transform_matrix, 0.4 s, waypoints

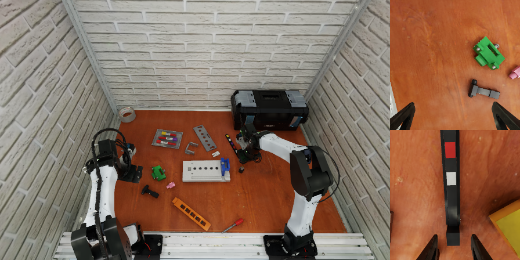R 379 -179 30, 17 6 -98, 33 -94 0, 39. L 250 357 133, 36 -6 -93, -18 -98 0, 94. Camera -118 80 895, 62 0 -78, 0 -100 1
right matrix: 0.929 0.332 0.165 0.379 0.328 -0.943 0.055 -0.179 0.174 0.003 -0.985 0.030; gripper: 0.039
left matrix: 0.915 -0.179 0.362 0.250 -0.168 -0.984 -0.063 0.357 0.368 -0.003 -0.930 0.133; gripper: 0.094

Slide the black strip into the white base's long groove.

right matrix: 0.930 0.335 0.148 0.380 0.332 -0.942 0.049 -0.177 0.156 0.003 -0.988 0.018; gripper: 0.038
left matrix: 0.915 -0.179 0.362 0.250 -0.168 -0.984 -0.062 0.357 0.367 -0.004 -0.930 0.133
